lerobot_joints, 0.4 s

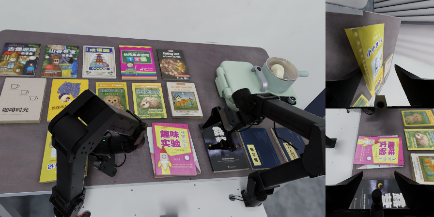R joints 8 77 45 -52 -37 -80, 205 -171 85, -1 61 -79, 100 0 -1, 87. L joints -49 100 46 -73 -47 124, 192 280 67, 27 79 -54, 0 56 83, 82. Camera -251 201 839, 60 -23 -77, -14 -97 18
{"right_j1.pos": 7.8, "right_j2.pos": 76.8, "right_j3.pos": 45.1, "right_j4.pos": -52.3, "right_j5.pos": -37.3, "right_j6.pos": -79.9, "right_grip.pos": 99, "left_j1.pos": -49.0, "left_j2.pos": 99.5, "left_j3.pos": 45.5, "left_j4.pos": -73.3, "left_j5.pos": -47.4, "left_j6.pos": 123.7, "left_grip.pos": 93}

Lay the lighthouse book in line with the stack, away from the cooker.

{"right_j1.pos": 3.2, "right_j2.pos": 81.2, "right_j3.pos": 36.9, "right_j4.pos": -40.9, "right_j5.pos": -47.8, "right_j6.pos": -83.1, "right_grip.pos": 100, "left_j1.pos": -52.0, "left_j2.pos": 101.5, "left_j3.pos": 48.6, "left_j4.pos": -71.4, "left_j5.pos": -41.9, "left_j6.pos": 122.4, "left_grip.pos": 100}
